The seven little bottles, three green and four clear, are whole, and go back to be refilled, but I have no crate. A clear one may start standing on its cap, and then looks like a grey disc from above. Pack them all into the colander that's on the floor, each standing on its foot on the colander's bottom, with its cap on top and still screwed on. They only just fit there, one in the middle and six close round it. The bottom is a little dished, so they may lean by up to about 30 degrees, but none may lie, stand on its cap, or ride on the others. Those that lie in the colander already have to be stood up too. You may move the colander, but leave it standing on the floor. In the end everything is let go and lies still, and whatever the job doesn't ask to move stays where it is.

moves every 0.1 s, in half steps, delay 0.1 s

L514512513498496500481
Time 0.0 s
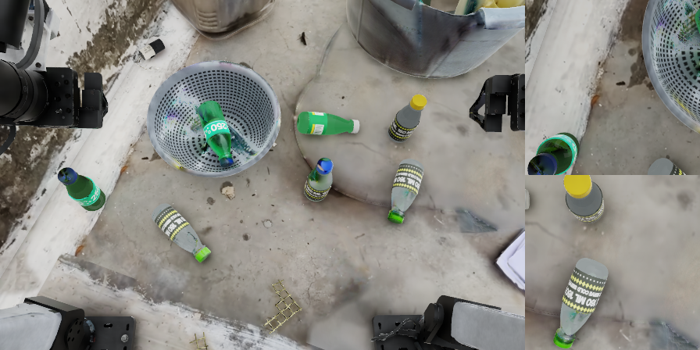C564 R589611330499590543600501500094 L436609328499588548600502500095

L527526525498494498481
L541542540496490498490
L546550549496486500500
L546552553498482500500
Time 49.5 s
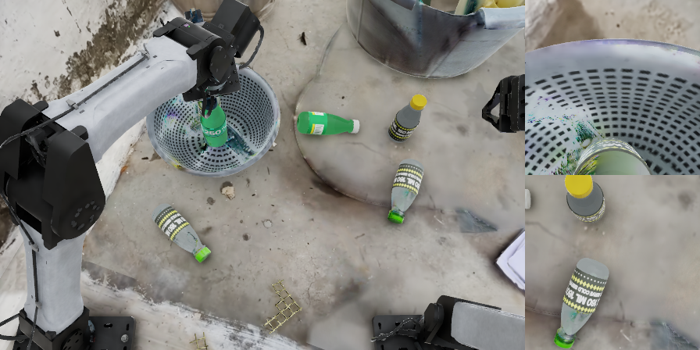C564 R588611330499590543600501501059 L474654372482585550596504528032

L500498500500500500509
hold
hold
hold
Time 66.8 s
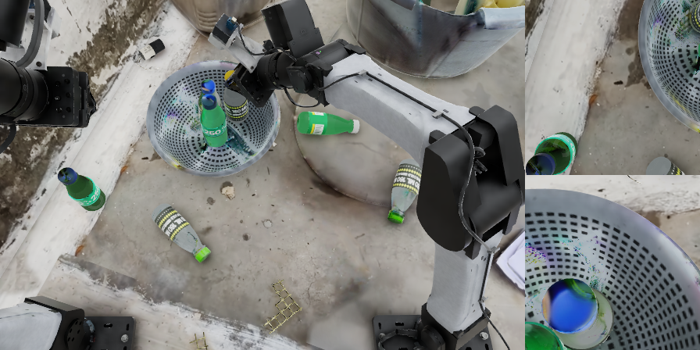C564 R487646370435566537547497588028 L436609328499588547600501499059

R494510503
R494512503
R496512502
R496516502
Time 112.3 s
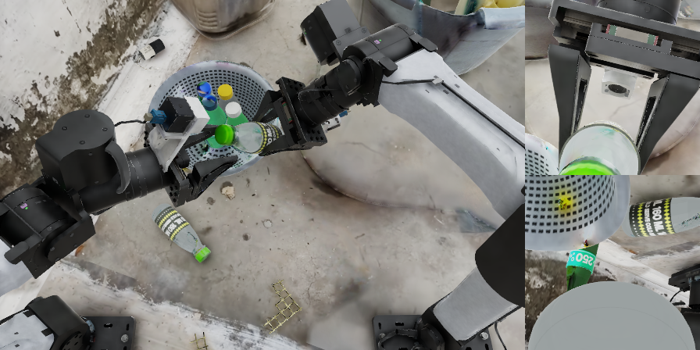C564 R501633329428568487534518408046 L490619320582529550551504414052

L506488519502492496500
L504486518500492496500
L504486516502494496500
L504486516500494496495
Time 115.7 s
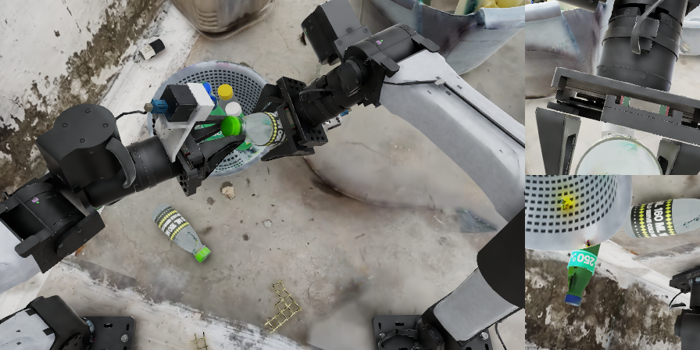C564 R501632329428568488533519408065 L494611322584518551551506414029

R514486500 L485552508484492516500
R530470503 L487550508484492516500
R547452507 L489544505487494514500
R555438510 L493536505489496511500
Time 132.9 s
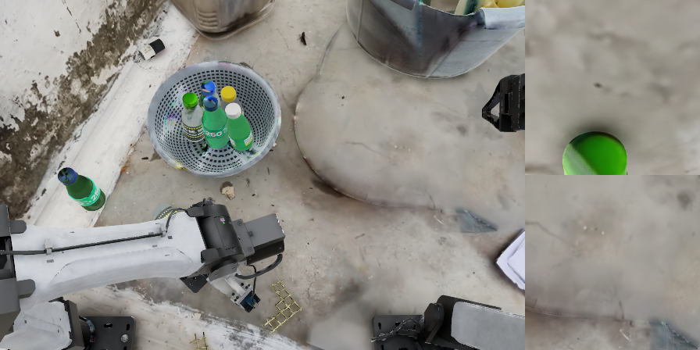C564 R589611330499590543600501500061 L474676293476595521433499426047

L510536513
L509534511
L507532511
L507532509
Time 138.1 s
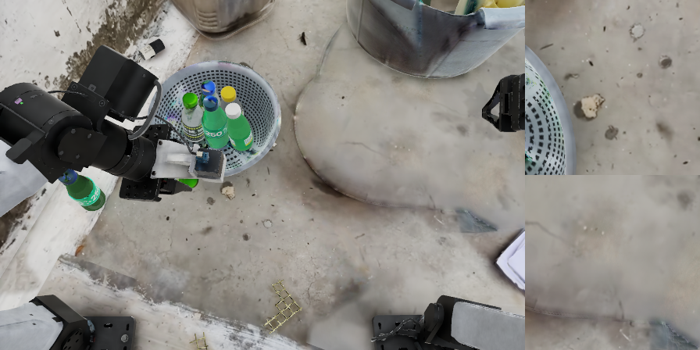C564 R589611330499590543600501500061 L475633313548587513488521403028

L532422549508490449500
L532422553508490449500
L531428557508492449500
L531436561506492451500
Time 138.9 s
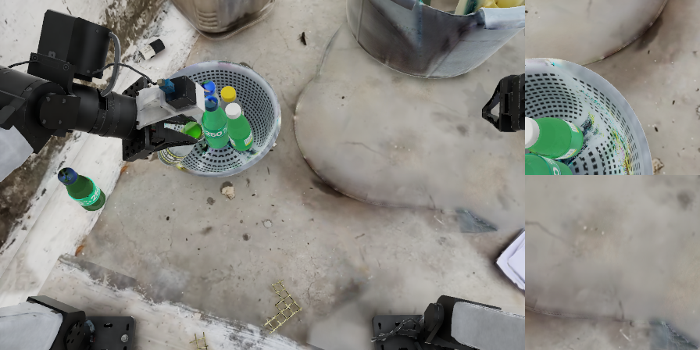C564 R589611330499590543600501500061 L476626330573565522512519403028

L511484559503496451500
L507486558503496451500
L500490552503498451500
L496490551505498453500
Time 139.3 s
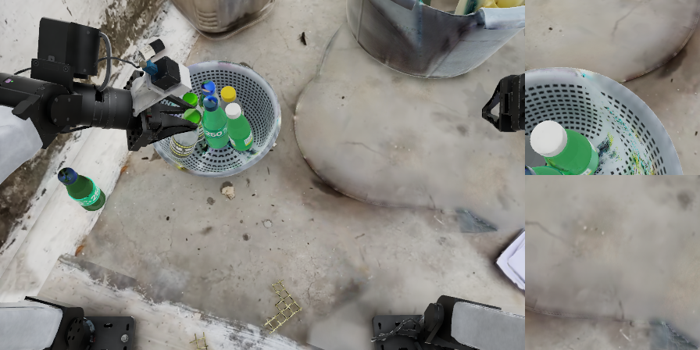C564 R589611330499590543600501500061 L475630338582553524522511403028

L500480534508502463500
L501478526508504467500
L500476520511504469500
L494484519507504471500
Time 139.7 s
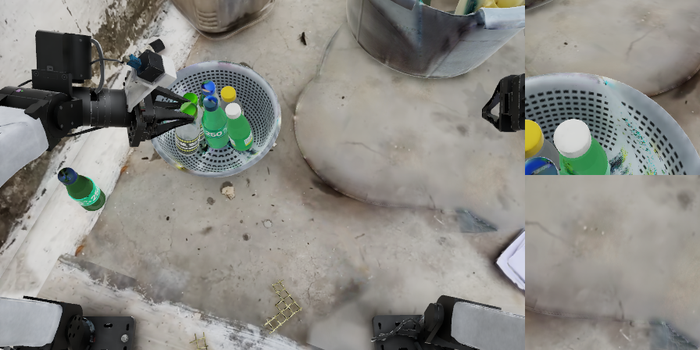C564 R589611330499590543600501500061 L472634344587541526527504404028

L498486514505504477500
L499480512508506479500
L501478508510506481500
L497484506508504481500
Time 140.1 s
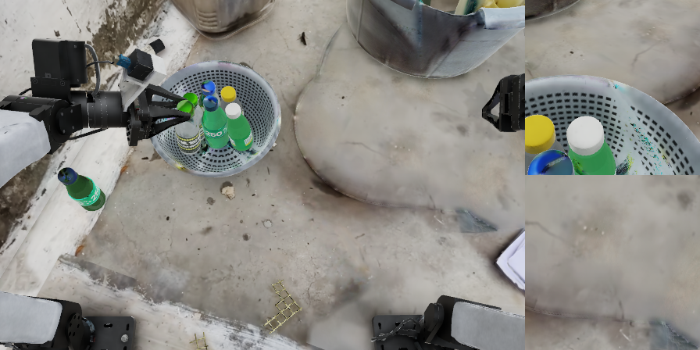C564 R589611330499590543600501500061 L470636346590534527529500404028

L497486506506504483500
L497486506506504483500
L497486508506506483500
L498482504508506485500
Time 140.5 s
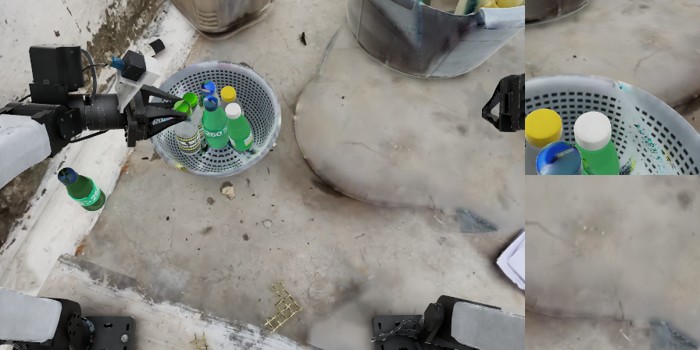C564 R589611330499590543600501500061 L468638347591530527530497405028

L502480502509506489500
L506476499509506491500
L508474499509506493500
L506476499509506493500
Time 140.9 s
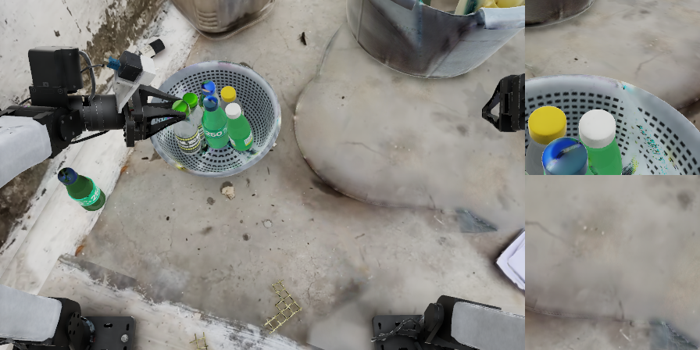C564 R589611330499590543600501500061 L468638348592529527530496405028

L506476497509506493500
L506478497507506493500
L504484498506504495500
L502490500
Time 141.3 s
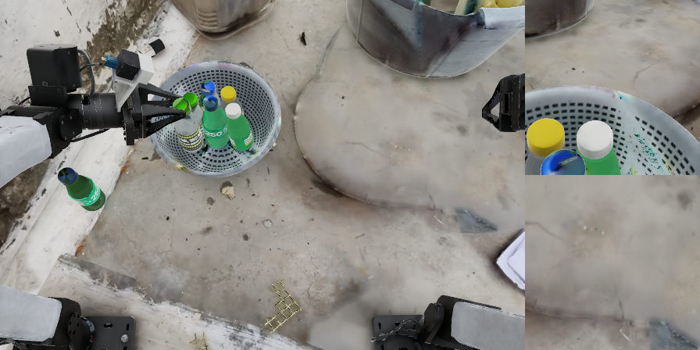C564 R589611330499590543600501500061 L468636348593526526528498404028

L502494500
hold
hold
hold
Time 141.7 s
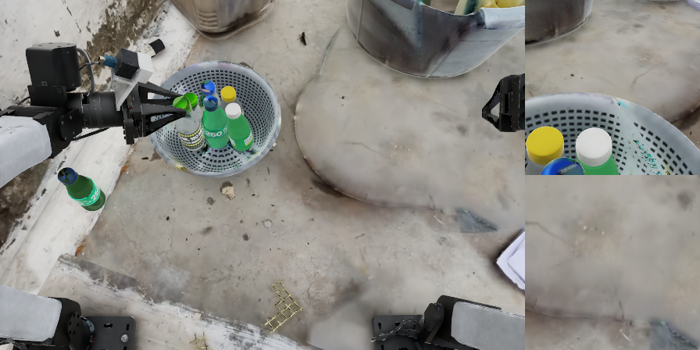C564 R589611330499590543600501500061 L469635348593525526527498404028

hold
L500504500
L502510502
L502514502
L502520502
L502526504
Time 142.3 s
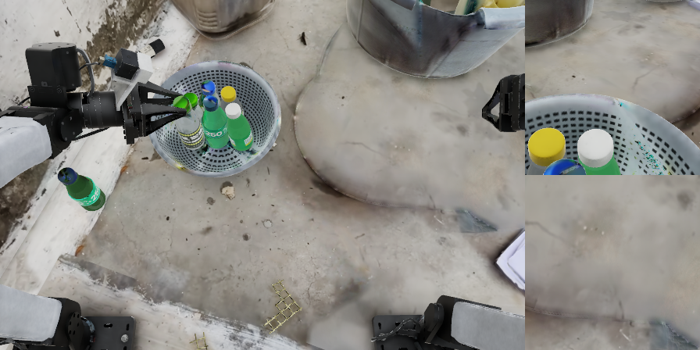C564 R589611330499590543600501500061 L469635348593524526527500404028

L500526504
L501530506
L501532506
L503530506
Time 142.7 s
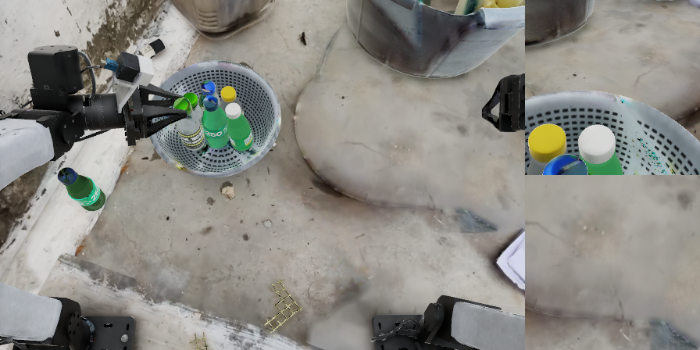C564 R589611330499590543600501500061 L469637348594524526527500404028

L503532506
L503530506496498502500
L502530504
L504532504494498503500
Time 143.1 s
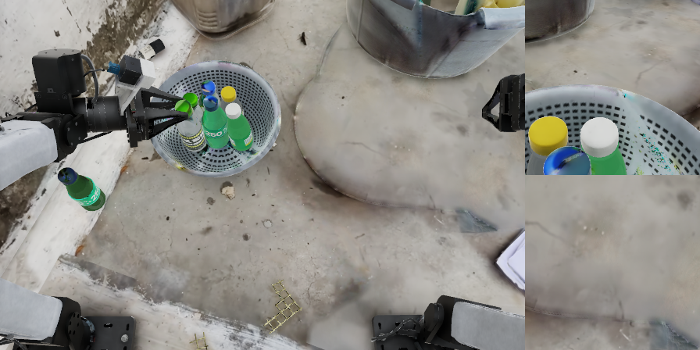C564 R589611330499590543600501500061 L469639349594524526527500404028

L505534506494498505500
L505534506494498505500
L503536506
L503536508
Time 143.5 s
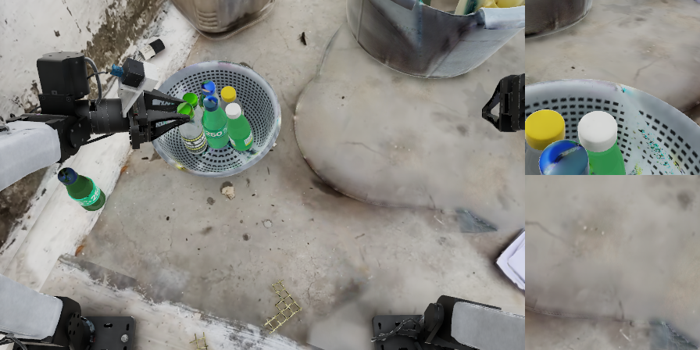C564 R589611330499590543600501500061 L469642349594524526527499404028

L503536508
L503536508
L503536508
L503534508
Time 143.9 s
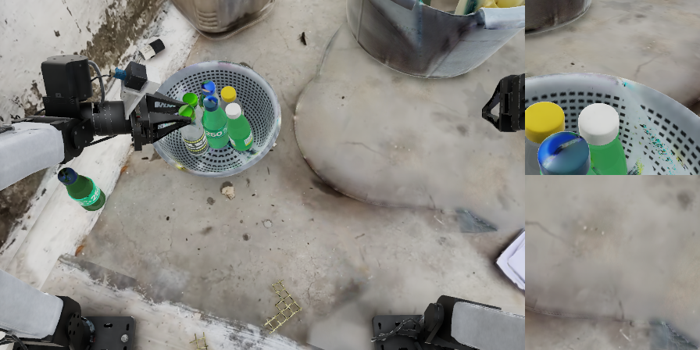C564 R589611330499590543600501500061 L469644349594524525526499404028

L503536508
L505536507
L503536508
L503536508
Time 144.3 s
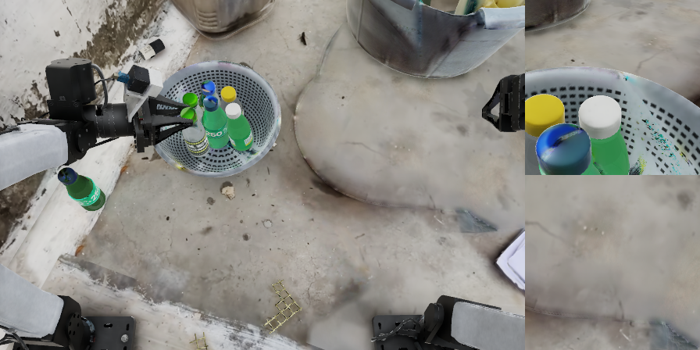C564 R589611330499590543600501500061 L470646349594524525526499404028

L503536508
L503534508
L503536508
L503536508
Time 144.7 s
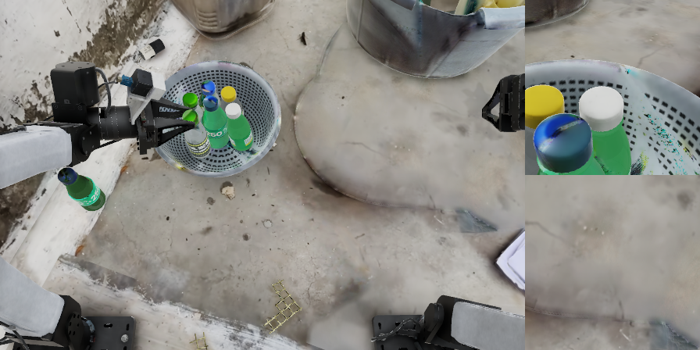C564 R589611330499590543600501500061 L470649350594524525526499404028

L503536508
L503530506
L503526506
L502524504
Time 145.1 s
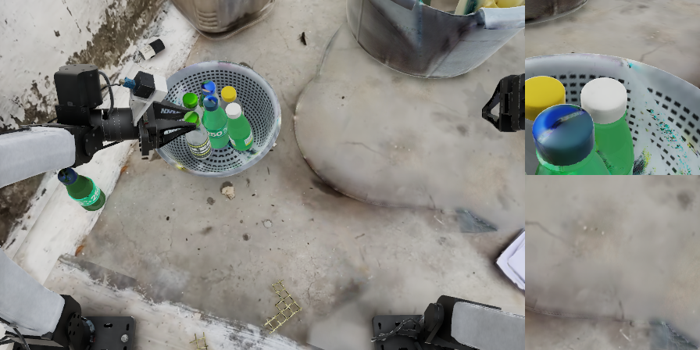C564 R589611330499590543600501500061 L471650350594524525526499404028

L502524504
L500524504
L500524504496496504500
L500520504
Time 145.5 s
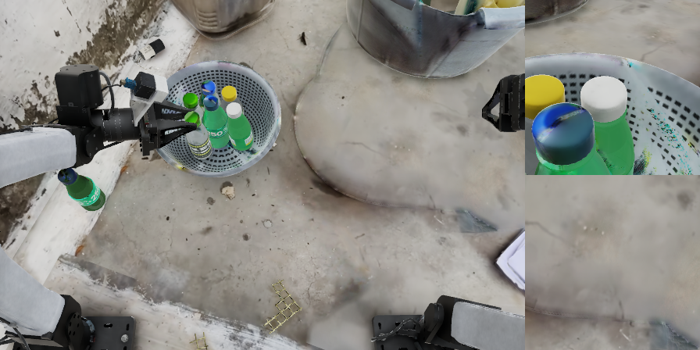C564 R589611330499590543600501500061 L471651350594524526527499404028

L500512502
L500508502
L498506502
L498506500
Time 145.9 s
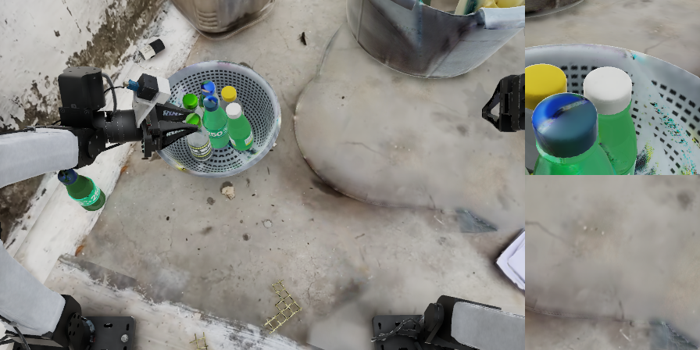C564 R589611330499590543600501500061 L471653351593525526527499404028

L498506500
L498506500
L498506500
L498506500
L498504500
L500500500500500500500
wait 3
L500500500500500500514
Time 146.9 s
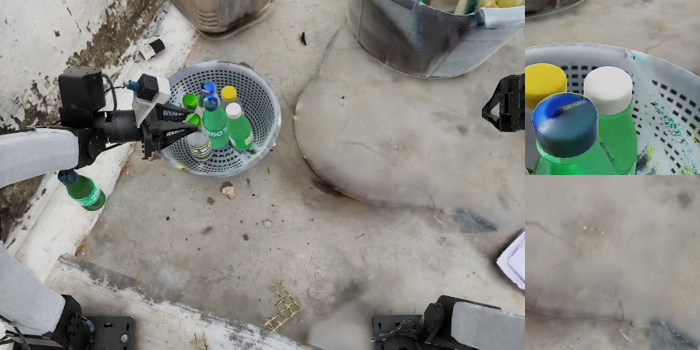C564 R589611330499590543600501500061 L471653351593525526527499404028

L500500500500500500514
L500500500500500500509
L502490498
L502486498
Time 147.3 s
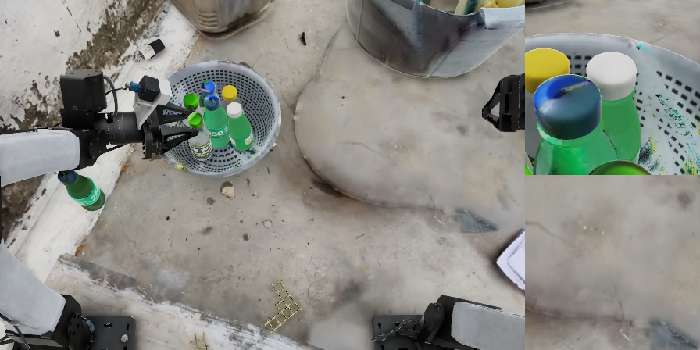C564 R589611330499590543600501500061 L471655351592527527529498404041

L502486498
L491472495
L481458492
L473442489504504498500
L467428490506504497500
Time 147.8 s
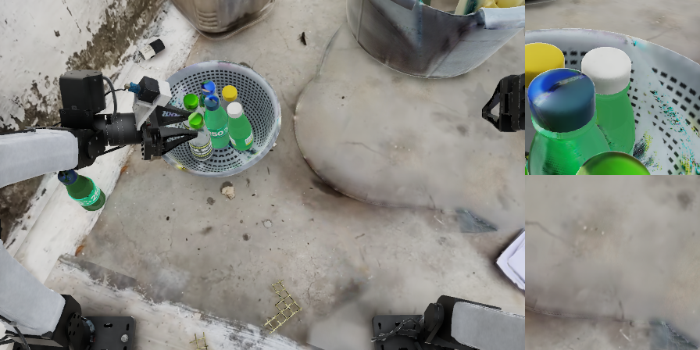C564 R589611330499590543600501500061 L470654350592528527529496404041

L466422488506504497510
L468426482504502500510
L473430471496498504506
L474432465493494509500
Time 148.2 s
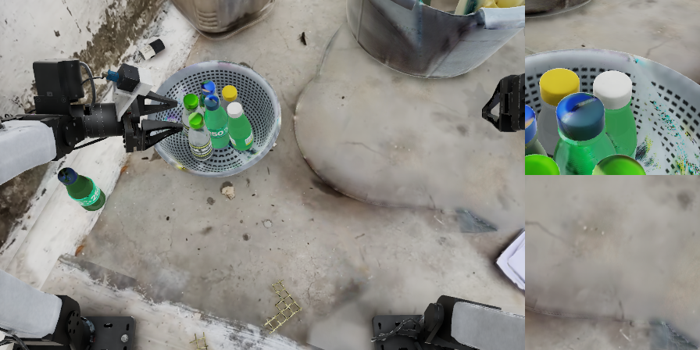C564 R589611330499590543600501500061 L464644349591529528530498405051

L474442465489488511500
L468458469484482516500
L465478474480476518500
L461486478480474520500
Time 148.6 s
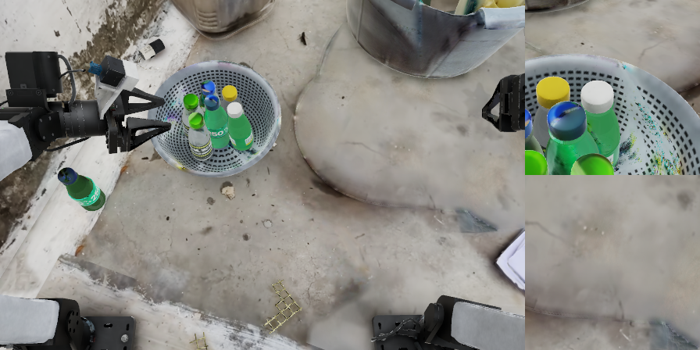C564 R589611330499590543600501500061 L461637344589534531535495406051

L460490480480472520500
L458492483480472520500
L456494483480470520500
L456494483480470520500
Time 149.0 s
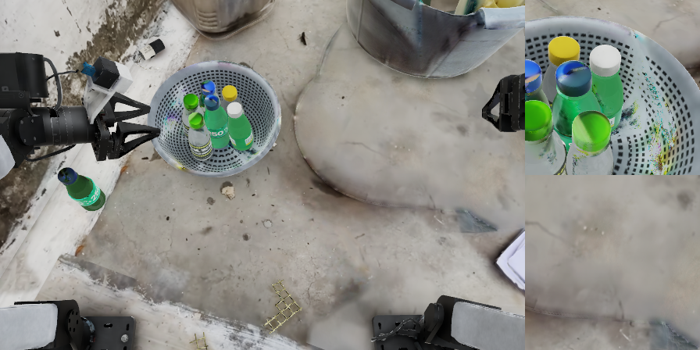C564 R589611330499590543600501500061 L456637340581546537546491412051

L454492483480470520500
L454492483480470518500
L452494481480468518500
L451496479480468518500
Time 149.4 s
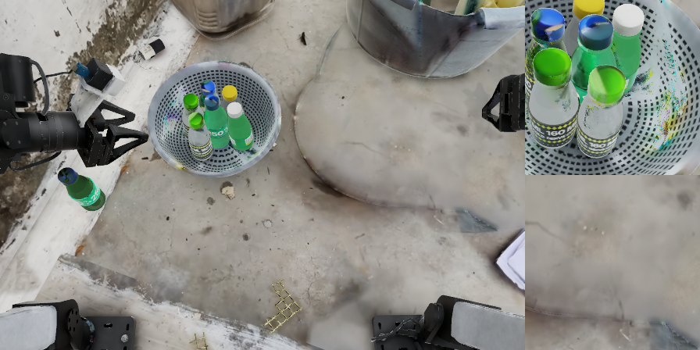C564 R589611330499590543600501500061 L450638337571557542558488419051

L451494477482468518500
L449492478482470520500
L447492478482470520500
L447492476482468520500
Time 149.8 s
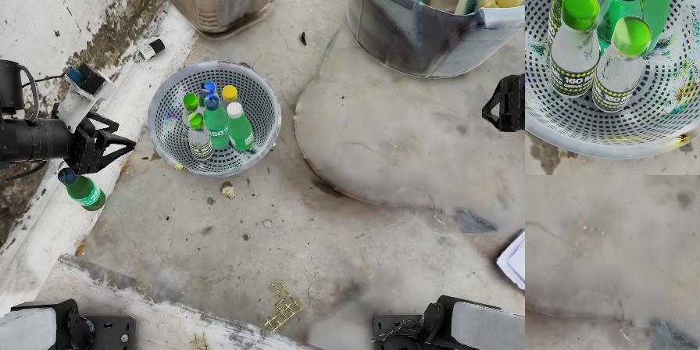C564 R589611330499590543600501500061 L443639333558569544570487430051

L447494474482468520500
L446494472482468520500
L444494472482468520500
L444494470482468520500
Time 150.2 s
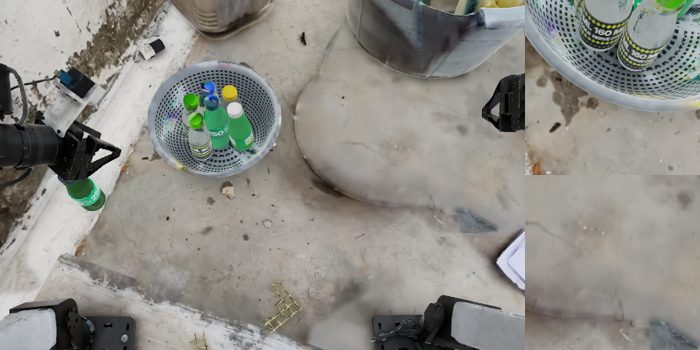C564 R589611330499590543600501500061 L438640330546577544578488439051

L442494468484468520500
L442492466484468520500
L440490467484468520500
L440490467482468520500
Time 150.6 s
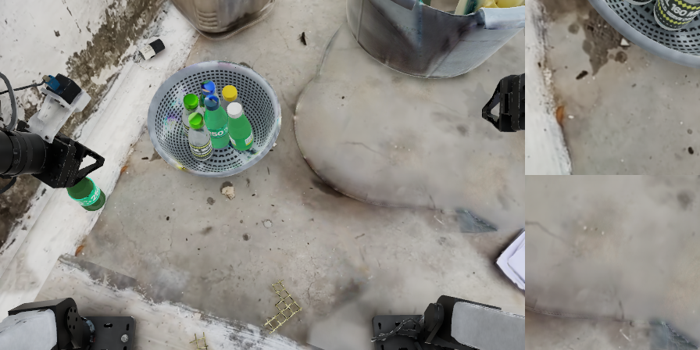C564 R589611330499590543600501500061 L429641325531585542588491453051

L444490468484470518500
L448490470486474516500
L455490473488476515500
L467486480493482511500
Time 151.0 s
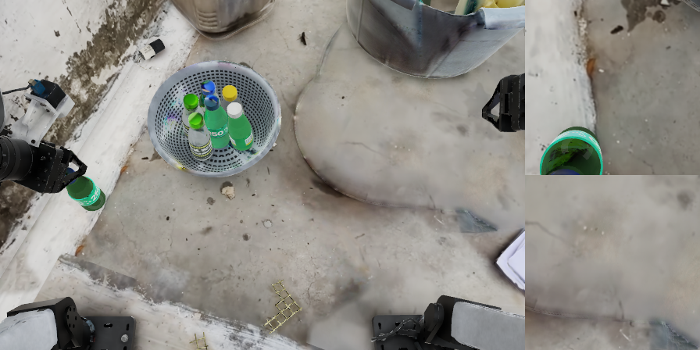C564 R589611330499590543600501500061 L423641321521590538592494462051

L472486483495484511500
L474486485497486508500
L472484487497486508500
L472482487497486508500
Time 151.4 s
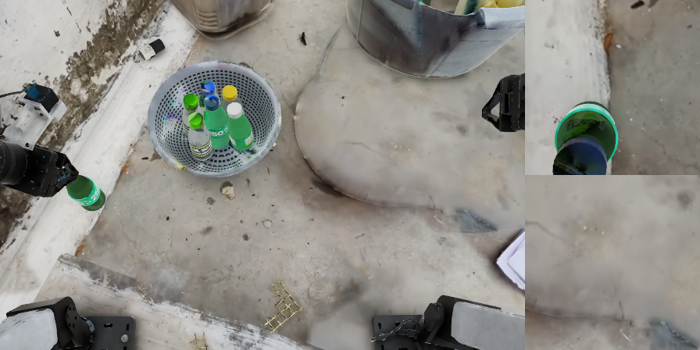C564 R589611330499590543600501500061 L420642319516593534594496467051

L474482487497486508500
L474484487497486508500
L481486490499488506500
L485486494500490504500
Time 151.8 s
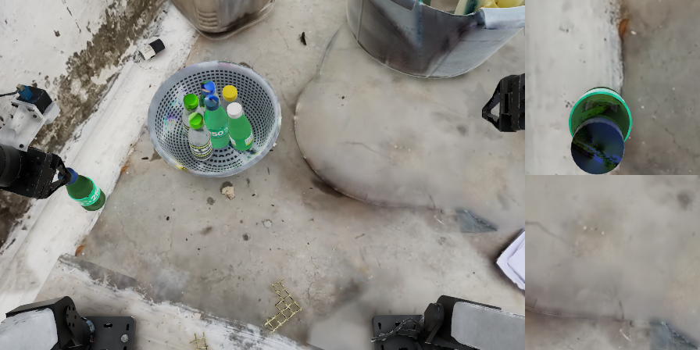C564 R589611330499590543600501500061 L417642317511594532596498471051

L487484495502492504500
L490484497502492504500
L490484497502494504500
L492484497502494504500
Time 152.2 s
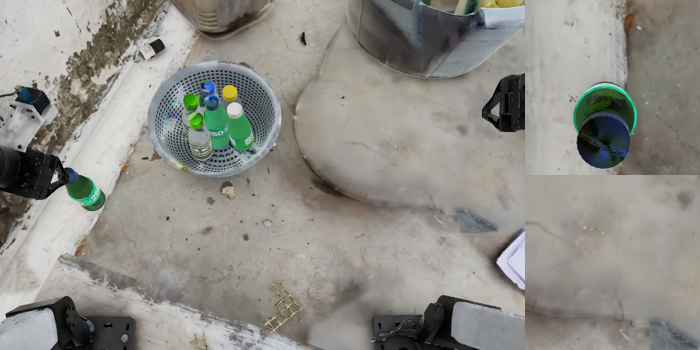C564 R589611330499590543600501500061 L417642317510594532596499472051

L492486499502494502500
L496490498
L498496498
hold
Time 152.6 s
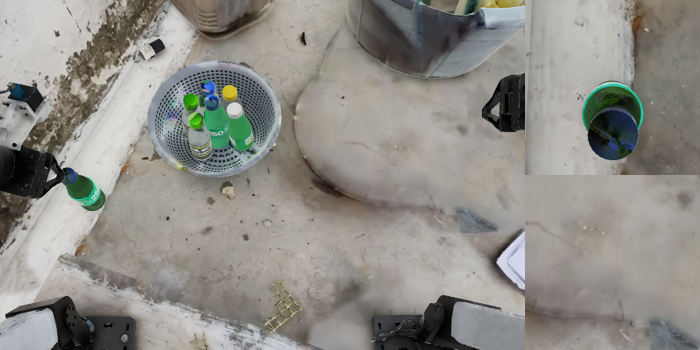C564 R589611330499590543600501500061 L416640316509594533597500475051

hold
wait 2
L503524512
L504546520
L505558524
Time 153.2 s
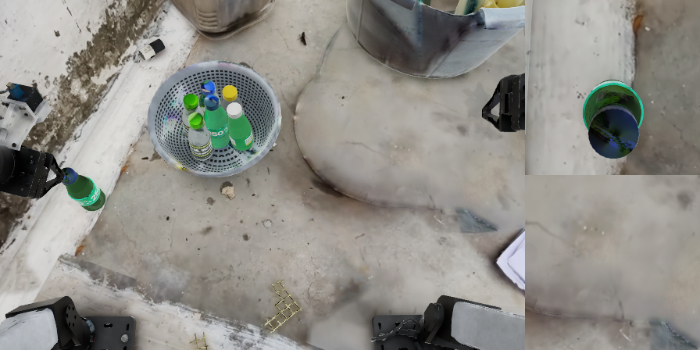C564 R589611330499590543600501500061 L415641317508594533597500476051

L506562521
L505552526
L505546524
L504542522
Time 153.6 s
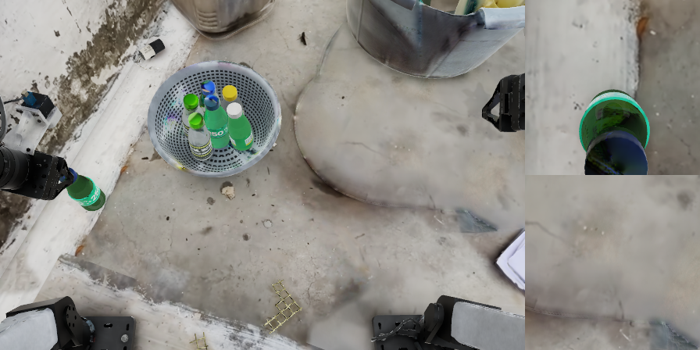C564 R589611330499590543600501500061 L416648319508594533597500476051

L506538517
L506536513
L505536511
L505536509
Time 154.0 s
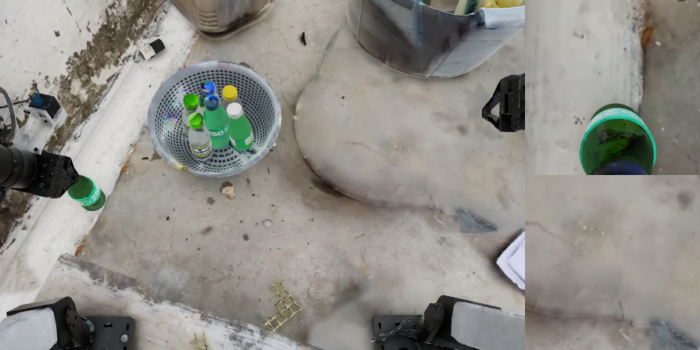C564 R589611330499590543600501500061 L416651321508594534597500476051

L505534507
L505530507
L504526504498502500495
L506524501498504500495
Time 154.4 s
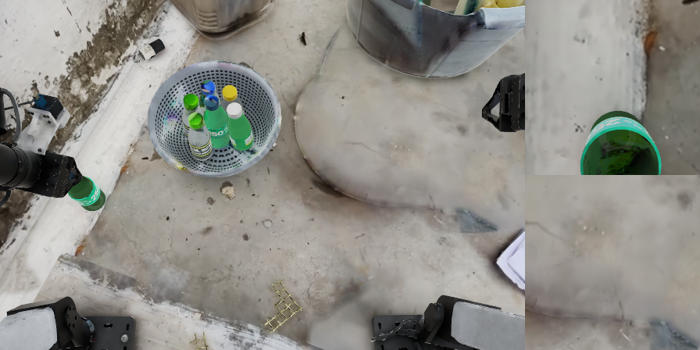C564 R589611330499590543600501500061 L416653322508593535597501477050

L506522499496504500490
L506520499496504498490
L506518499496502500490
L506518499496504500490
